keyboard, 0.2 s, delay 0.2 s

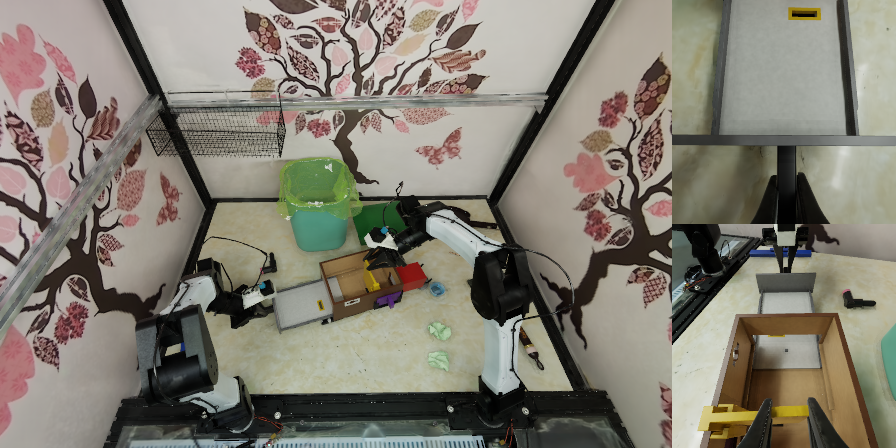R 86 727 468, -82 51 -26, -30 1 95, 26. L -223 826 370, 55 82 17, 30 0 -95, 12. Camera 889, -1 76 64, 100 1 0

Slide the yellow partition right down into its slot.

R> x26 L> d21 w6 x7
